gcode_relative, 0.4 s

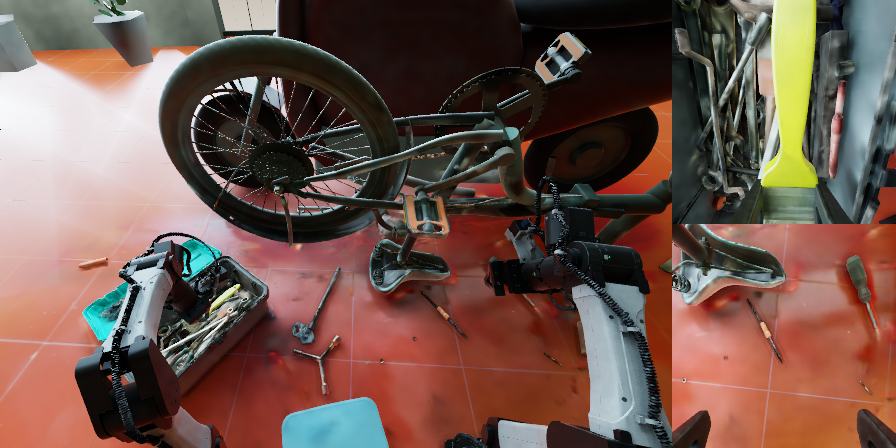R 277 -355 317, 47 0 -88, 2 -100 1, 94. L 316 390 150, 11 -4 -99, -63 -77 -4, 31. Camera -79 33 887, 69 -1 -72, -4 -100 -2

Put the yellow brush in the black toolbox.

T2 G91 G1 X10.6 Y42.0 Z-34.1 A-0.4 B1.3 C0.8 S0.0
